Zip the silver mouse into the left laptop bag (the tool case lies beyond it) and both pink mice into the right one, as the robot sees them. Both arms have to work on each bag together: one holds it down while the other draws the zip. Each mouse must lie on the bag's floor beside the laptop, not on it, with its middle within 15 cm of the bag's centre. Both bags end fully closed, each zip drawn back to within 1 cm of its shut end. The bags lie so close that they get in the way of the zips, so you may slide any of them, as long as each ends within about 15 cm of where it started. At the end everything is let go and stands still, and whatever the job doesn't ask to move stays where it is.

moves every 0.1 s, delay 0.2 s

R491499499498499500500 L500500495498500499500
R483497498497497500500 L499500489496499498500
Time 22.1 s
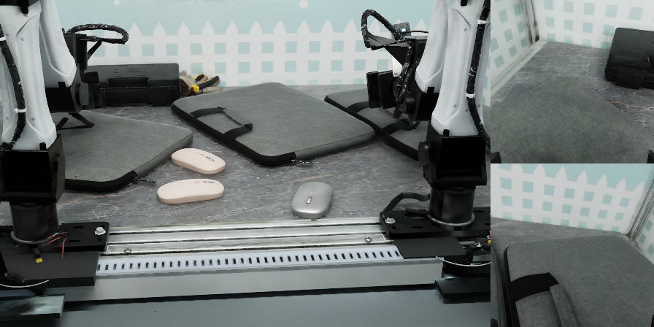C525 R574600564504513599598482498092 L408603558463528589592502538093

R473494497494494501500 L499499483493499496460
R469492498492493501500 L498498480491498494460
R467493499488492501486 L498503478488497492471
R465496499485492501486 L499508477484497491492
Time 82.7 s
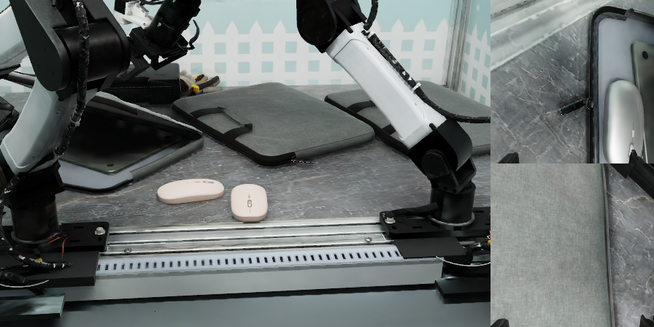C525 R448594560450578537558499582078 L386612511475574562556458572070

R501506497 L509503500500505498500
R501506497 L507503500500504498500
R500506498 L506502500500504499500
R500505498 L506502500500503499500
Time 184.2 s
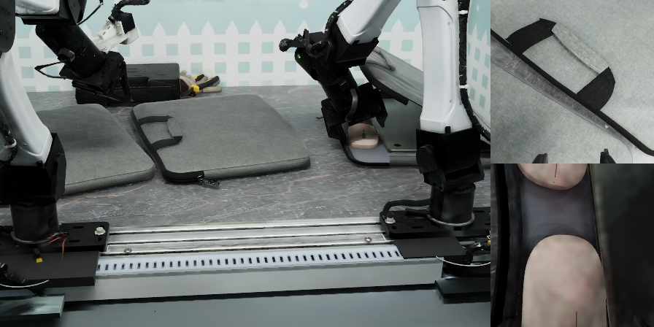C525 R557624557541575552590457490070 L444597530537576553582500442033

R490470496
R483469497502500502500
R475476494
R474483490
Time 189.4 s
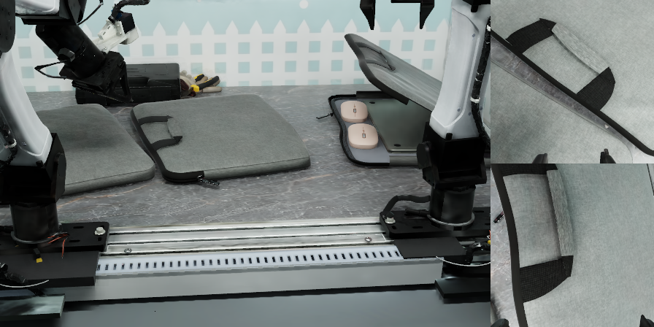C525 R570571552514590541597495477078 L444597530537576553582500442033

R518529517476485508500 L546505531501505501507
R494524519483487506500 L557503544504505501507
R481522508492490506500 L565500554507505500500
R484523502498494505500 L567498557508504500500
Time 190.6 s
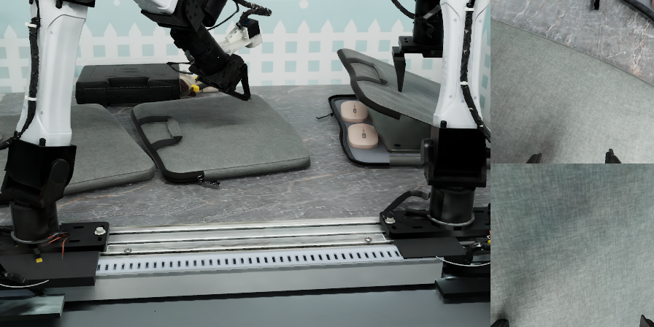C525 R584604558502600505599498489078 L500606564548575544563505423040

R495532506506498503500 L562523538503509502500
R495533507505498503500 L557528532501509503500
R494532500501498504500 L542533521499507503500
R494531494497499504500 L530535513498505504500
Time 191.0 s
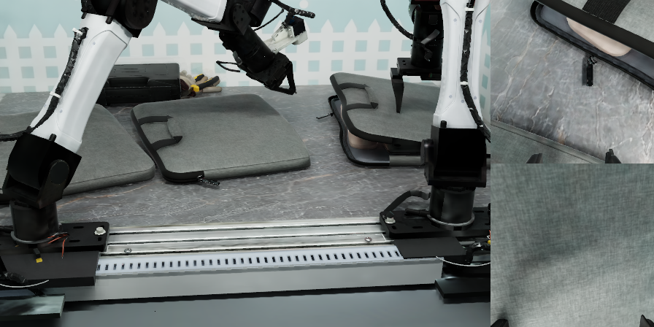C525 R585616558503600508599498489078 L526610582555570545555510417040

R493531487493499505500 L514529503496504504500
R493530482491499505500 L506520499497503503500
R492534477488499505500 L501513496497502503500
R492542472485499505500 L501509497
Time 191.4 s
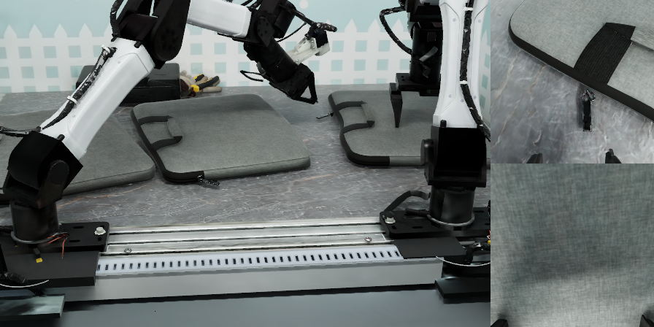C525 R585621558503600507599498489078 L534616586555571543553511416040

R492542472485499505500 L501508497
R492541472485499505500 L502508498
R492541472486499505500 L502510498
R492541472486499505500 L502509498
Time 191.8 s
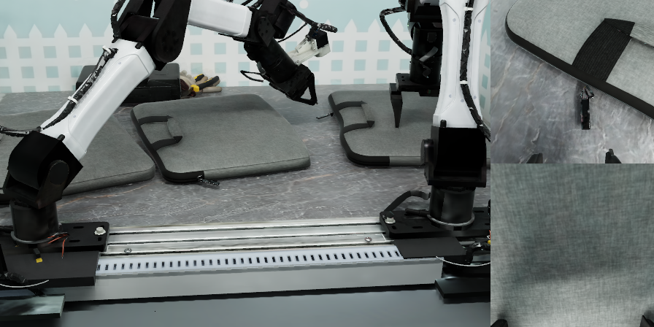C525 R585621558502600507599499489078 L533616586555572542552510415040

R492541472485499505500 L502509498
R492541473486499505500 L502511498
R492541472486499505500 L502511498
R492541472486499505500 L502511498
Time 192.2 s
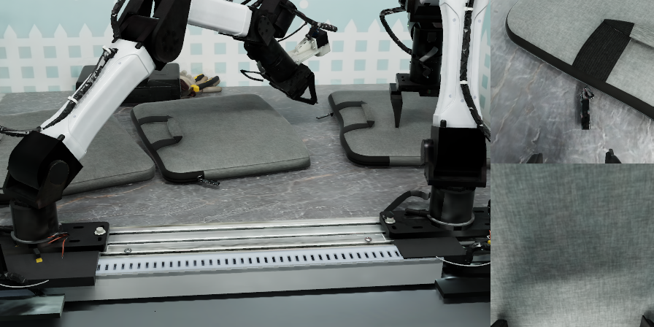C525 R585621558502600507599499489078 L533616586555572542552510415040

R492541472485499505500 L502511498
R492541473486499505500 L502511498
R492541472485499505500 L502511498
R492541472485499505500 L502511498
R492541472485499505500 L502511498
R492541472486499505500 L502511498
R492541472486499505500 L502511498
R492541472485499505500 L502511498
R492541473486499505500 L501510498
R492541472486499505500 L501508497
R492541472485499505500 L501504498
R492541472485499505500 L502501498
R492541472485499505500 L501501499
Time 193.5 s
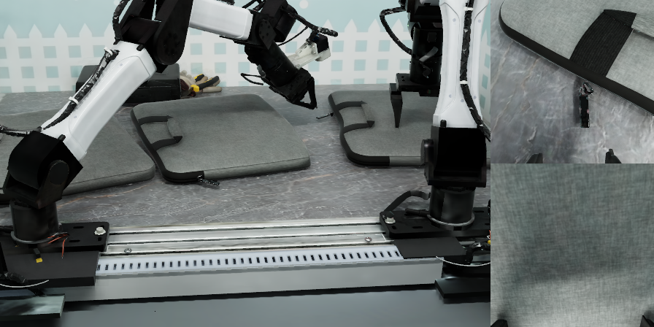C525 R585621558502600507599499489078 L533618585554573541551510415040

R492541472486499505500 L501501499
R492541472486499505500
R492541472485499505500
R492541473486499505500
R492541472486499505500 L503503500500499500500
R492541472485499505500 L505505501500498500500
R492541472486499505500 L506505501500497500500
R492541472486499505500 L506506503500496500500
R492541472485499505500 L504505505501494500500
R492541473486499505500 L502504506501493499500
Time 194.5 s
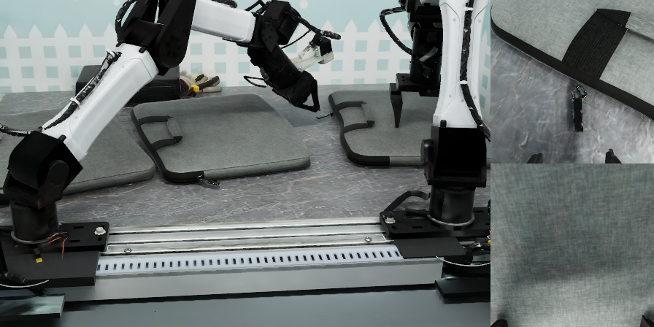C525 R585621558502600507599499489078 L535620585555573541550510414040

R492541472485499505500 L502505506500492500500
R492541472485499505500 L503504507501492499500
R492541472485499505500 L504504508501493499500
R492541472486499505500 L503505507500493499500
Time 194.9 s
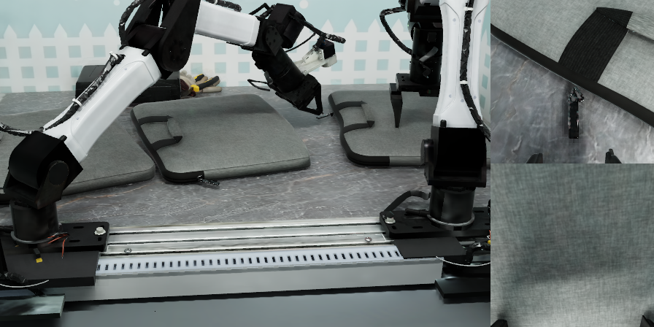C525 R585621558502600507599499489078 L537621585553574542553510416040

R492541472486499505500 L504503508501492499500
R492541472485499505500 L503503507501492499500
R492541473486499505500 L503504506501492500500
R492541472486499505500 L504505507500492500500
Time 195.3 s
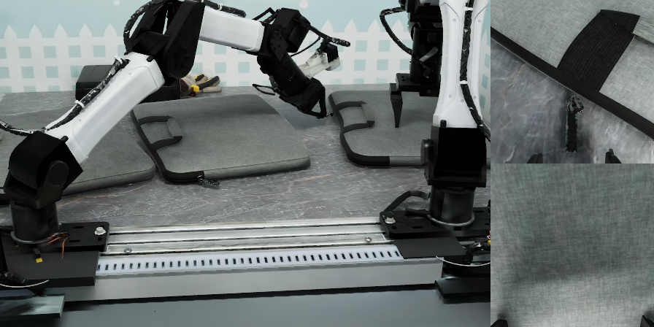C525 R585621558502600507599499489078 L539624586552573544556510418040

R492541472486499505500 L503504507500493500500
R492541472486499505500 L501505506500492500500
R492541473486499505500 L499507505499492501500
R492540473486499505500 L500506505500492500500
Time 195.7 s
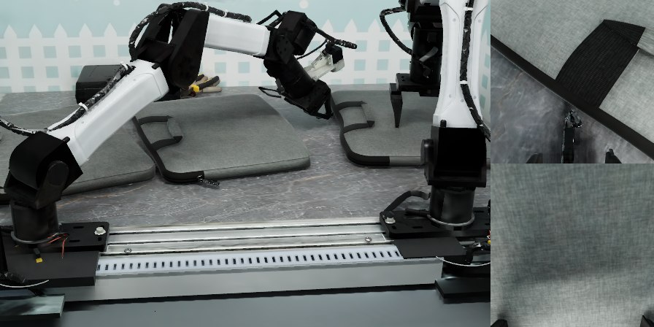C525 R585621558502600507599499489078 L541625587551573546559510420040

R492541473486499505500 L500507504500493500500
R492541472485499505500 L498510503499494501500
R492541472486499505500 L497509504500495500500
R492541472486499505500 L497511504500495500500
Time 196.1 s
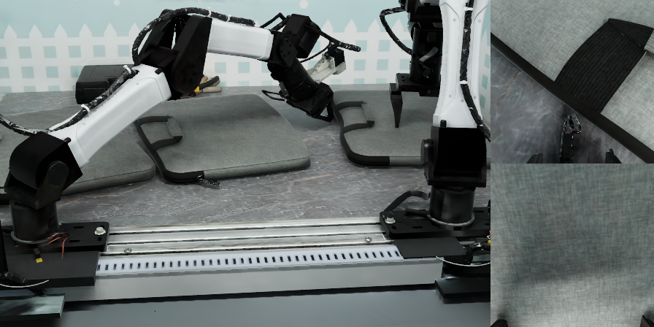C525 R585621558502600507599499489078 L542626587549573548561510422040

R492541472486499505500 L496510504500495500500
R492541473486499505500 L497509504500496500500
R492541473486499505500 L498511504500496500500
R492541473486499505500 L497514504500496500500
